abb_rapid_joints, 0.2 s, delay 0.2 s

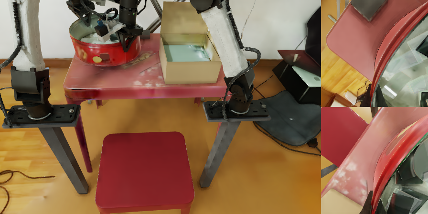R joints 54 126 113 -76 -12 -75, 227 60 113, -15 15 -98, 78 63 -3, 3. L joints -9 119 104 -67 5 37, 426 225 115, 13 -10 -99, -72 -69 -2, 4. Camera -457 0 516, 69 -8 -72, -7 -100 4
T_ROB_R: MoveAbsJ [53.9,125.5,113.4,-76.1,-12.0,-75.0], vmax, fine, tool0;
T_ROB_R: g_MoveTo 2.9;
T_ROB_L: MoveAbsJ [-9.3,119.1,103.7,-66.6,4.8,36.9], vmax, fine, tool0;
T_ROB_L: g_MoveTo 4.1;

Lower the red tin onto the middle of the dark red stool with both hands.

T_ROB_R: MoveAbsJ [61.3,109.4,94.8,-71.9,-10.6,-67.4], vmax, fine, tool0;
T_ROB_R: g_MoveTo 0.0;
T_ROB_L: MoveAbsJ [-15.1,101.2,84.4,-64.0,4.4,28.0], vmax, fine, tool0;
T_ROB_L: g_MoveTo 0.0;
